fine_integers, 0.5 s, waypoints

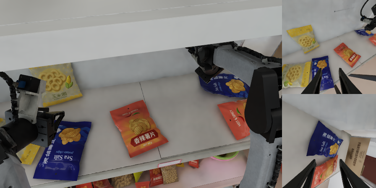R 488 -273 130, 43 -49 -76, 29 -72 63, 58. L 232 266 276, 80 -29 -53, -33 -94 1, 41. Camera -63 69 682, 64 -5 -76, -8 -100 0
48847,-27334,13013,24165,5668,4348,5772,23247,26571,27602,25690,-4370,14294,4078

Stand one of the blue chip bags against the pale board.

51771,-27064,9074,22509,5955,2358,5705,23232,26498,27749,25641,-4355,14320,4006
